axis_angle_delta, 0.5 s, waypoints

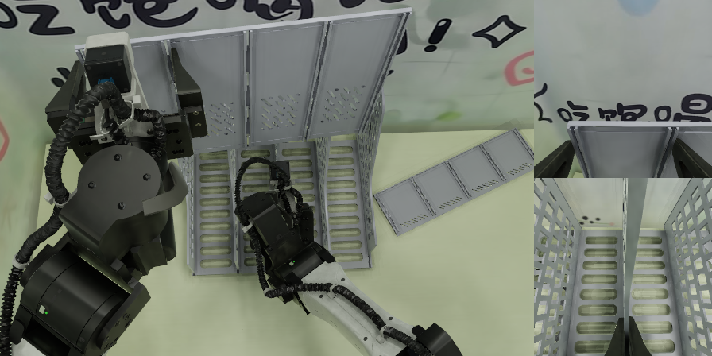R 380 -61 84, 70 -2 -71, -1 -100 2, 3. L 367 95 562, 99 11 -7, 11 -99 -2, 87. Camera 56 -22 1050, 36 -2 -93, -5 -100 0

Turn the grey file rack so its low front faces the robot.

right position: 0.1 0.2 -0.6; rotation: 0.36 0.84 0.40 1.1; gripper: 1.6
left position: 0.0 0.0 0.0; gripper: 7.0
